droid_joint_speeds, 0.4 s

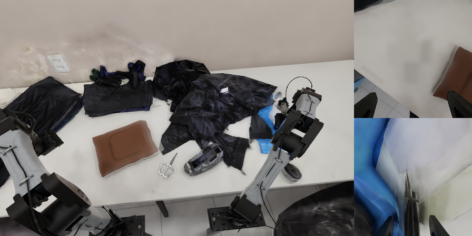R joints -42 141 121 -67 -2 -35, 366 -551 25, 7 0 -100, -12 -99 0, 47. L joints 42 88 86 -69 0 1, 252 452 212, 24 21 -95, 66 -75 0, 89. Camera -82 -14 837, 57 -3 -82, -9 -100 -3

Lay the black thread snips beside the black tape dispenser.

[-0.01, 0.00, 0.00, 0.01, -0.03, -0.03, 0.99, 0.00, 0.00, 0.00, 0.00, 0.00, 0.00, 0.03]
